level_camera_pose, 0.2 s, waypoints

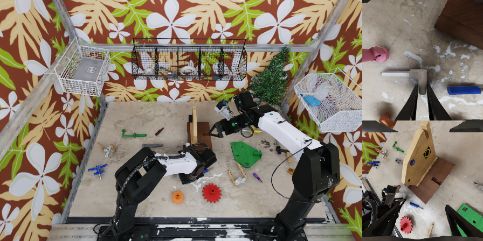R 168 687 516, -57 78 24, 74 36 57, 91. L 35 858 372, -10 96 25, 93 0 37, 14. Camera 874, 0 77 64, 100 0 0
R542672379443578524574536557091 L509715343490596525593500537014

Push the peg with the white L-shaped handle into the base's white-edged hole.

L509715343490596525593500537000
